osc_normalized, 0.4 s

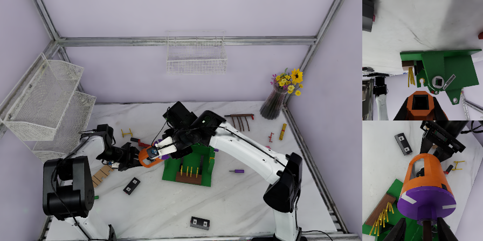R 293 95 228, 23 46 -86, 81 40 43, 38. L 312 205 105, 9 -77 -63, 99 2 12, 26. Camera -116 60 878, 64 -2 -77, -2 -100 0

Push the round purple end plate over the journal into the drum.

[-0.023, -0.023, 0.057, 0.000, 0.000, 0.000, 0.17, -0.001, 0.003, 0.001, 0.000, 0.000, 0.000, 1.00]
